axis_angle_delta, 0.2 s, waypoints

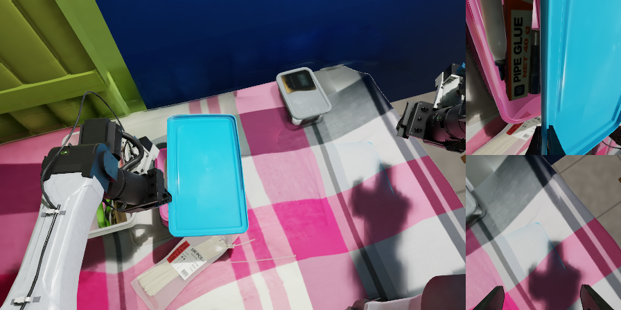R 327 -457 217, 34 -23 -91, -57 -82 -1, 70. L 359 80 133, -7 -46 -89, -15 -87 46, 7. Camera 151 -6 757, 39 -12 -91, -28 -96 0

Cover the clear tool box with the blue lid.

right position: 0.0 0.0 0.0; rotation: 0.51 0.75 0.42 0.1; gripper: 7.0
left position: 0.9 3.2 1.7; rotation: -0.73 -0.66 -0.15 3.6; gripper: 0.0
